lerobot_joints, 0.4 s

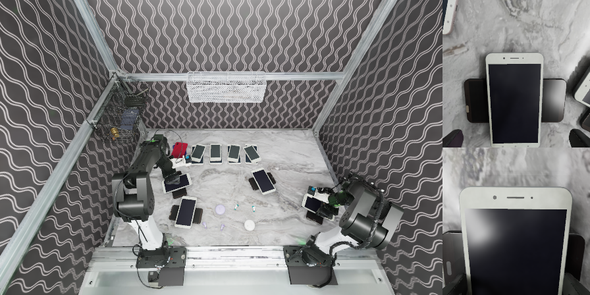R joints -38 89 47 -50 -15 -99, 204 -414 36, 12 22 -97, 87 -49 0, 78. L joints 2 103 79 -62 14 73, 346 284 102, 7 -22 -97, -94 -35 1, 89. Camera -116 61 900, 62 -1 -78, -1 -100 0
{"right_j1.pos": -37.8, "right_j2.pos": 89.0, "right_j3.pos": 47.3, "right_j4.pos": -50.4, "right_j5.pos": -15.0, "right_j6.pos": -99.4, "right_grip.pos": 87, "left_j1.pos": 2.1, "left_j2.pos": 102.9, "left_j3.pos": 78.6, "left_j4.pos": -61.8, "left_j5.pos": 14.3, "left_j6.pos": 73.3, "left_grip.pos": 99}

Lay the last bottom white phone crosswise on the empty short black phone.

{"right_j1.pos": -37.6, "right_j2.pos": 87.6, "right_j3.pos": 49.1, "right_j4.pos": -55.1, "right_j5.pos": -14.8, "right_j6.pos": -99.2, "right_grip.pos": 100, "left_j1.pos": 2.1, "left_j2.pos": 102.9, "left_j3.pos": 78.6, "left_j4.pos": -61.8, "left_j5.pos": 14.3, "left_j6.pos": 73.3, "left_grip.pos": 100}
